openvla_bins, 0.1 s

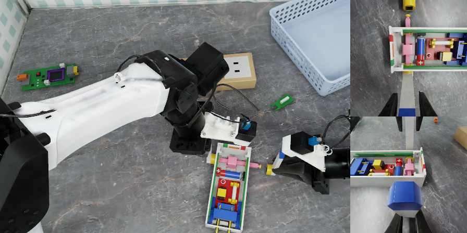R 217 103 687, -81 13 58, 19 -87 45, 17. L 57 59 675, 32 50 80, -20 87 -46, 29. Camera 713, -9 -47 -88

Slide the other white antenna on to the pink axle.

128 128 128 128 128 128 30 129 130 130 128 128 128 83
